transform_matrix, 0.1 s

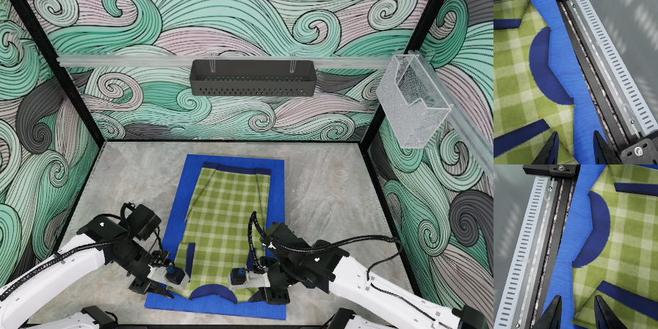R 88 -72 152, -11 60 -79, 99 15 -2, 33. L 96 123 149, -27 -57 -77, -93 37 5, 33. Camera -117 -55 885, 64 0 -77, 0 -100 1
right matrix: -0.109 0.988 -0.112 0.088 0.783 0.155 0.603 -0.072 0.612 -0.022 -0.790 0.152; gripper: 0.033
left matrix: -0.257 -0.927 -0.273 0.096 -0.733 0.370 -0.571 0.123 0.630 0.053 -0.775 0.149; gripper: 0.033

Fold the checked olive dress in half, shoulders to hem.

right matrix: -0.134 0.984 -0.120 0.087 0.768 0.180 0.615 -0.069 0.627 -0.009 -0.779 0.136; gripper: 0.034
left matrix: -0.282 -0.927 -0.245 0.102 -0.717 0.374 -0.588 0.119 0.637 0.010 -0.771 0.135; gripper: 0.034
